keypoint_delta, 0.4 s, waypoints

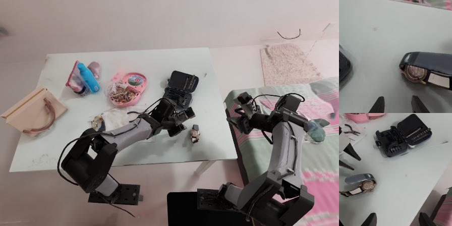R 261 635 319, -53 65 54, 72 1 70, 54. L 65 750 327, 65 72 25, 34 2 -94, 35. Camera 827, 0 89 46, 100 0 0

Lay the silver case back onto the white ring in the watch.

R500500500497500497504500503 L486500494497501493504504486
